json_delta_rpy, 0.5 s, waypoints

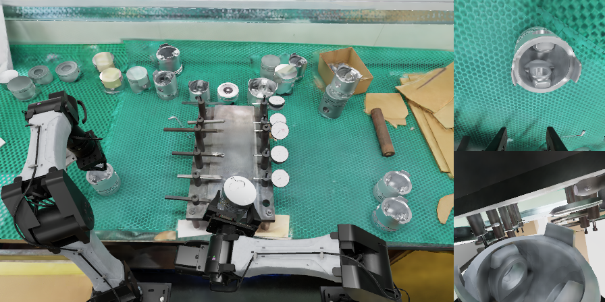R 210 36 203, 97 -13 -20, 18 95 25, 85. L 337 428 164, 10 -6 -99, 87 50 6, 38. Camera -82 47 857, 56 1 -83, 2 -100 0

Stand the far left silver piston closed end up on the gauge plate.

{"right": {"position": {"x": 15.5, "y": -9.6, "z": -24.2}, "rotation": {"roll": -16.4, "pitch": -1.2, "yaw": 0.9}, "grip": 0.46}, "left": {"position": {"x": -15.6, "y": 16.5, "z": -17.3}, "rotation": {"roll": 3.5, "pitch": 6.6, "yaw": 1.7}}}
